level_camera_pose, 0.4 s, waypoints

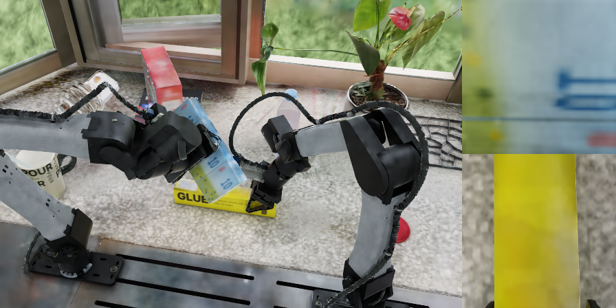R 65 798 685, -49 87 6, 17 3 99, 61. L -51 595 640, 48 52 71, 70 -71 4, 84. Camera 833, 1 68 73, 100 -2 0
R516699421451587506517503599061 L487649410548552571570429504084

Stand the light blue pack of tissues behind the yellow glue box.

R518697421452588506517503598063 L487649410547551571570429504070
